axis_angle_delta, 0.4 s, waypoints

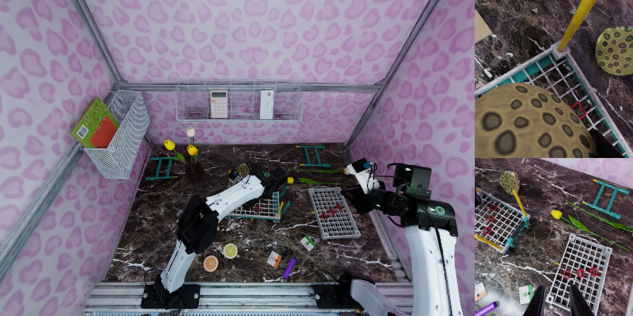R 254 -289 303, 65 30 -70, 42 -91 0, 22. L 346 37 125, 41 34 -85, 77 -63 13, 71. Camera -81 59 886, 63 1 -77, 0 -100 -1

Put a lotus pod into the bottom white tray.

right position: 0.0 0.0 0.0; rotation: 0.72 0.58 0.39 0.1; gripper: 2.2
left position: -0.3 1.1 -1.8; rotation: 0.84 0.55 0.04 4.0; gripper: 5.9
